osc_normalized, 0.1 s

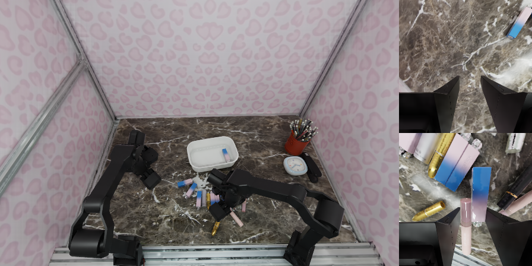R 173 -72 48, 0 0 -100, 58 -81 -1, 30. L 298 282 131, 25 -1 -97, -69 -71 -17, 32. Camera -112 56 884, 64 -1 -77, -2 -100 0

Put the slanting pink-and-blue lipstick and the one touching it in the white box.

[0.116, 0.057, 0.034, 0.044, -0.030, -0.121, 1.00, 0.000, 0.000, 0.000, 0.000, 0.000, 0.000, 0.26]
